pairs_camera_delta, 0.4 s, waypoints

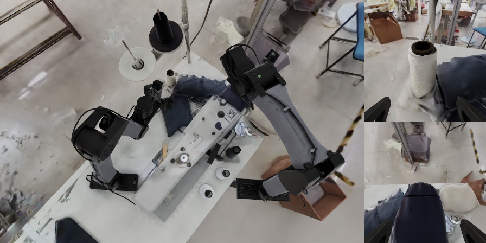R 239 -134 691, 41 -23 88, 74 64 -18, 91. L -76 -149 898, 44 -75 50, 89 43 -13, 92. Camera 890, -2 -25 -97

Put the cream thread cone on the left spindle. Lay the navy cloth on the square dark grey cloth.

R: position x=-7 y=+3 z=+45 rotation rx=-5.4 ry=-4.3 rz=-1.2 grip=+1 | L: position x=+17 y=-33 z=+13 rotation rx=+0.5 ry=+0.4 rz=+0.1 grip=+1
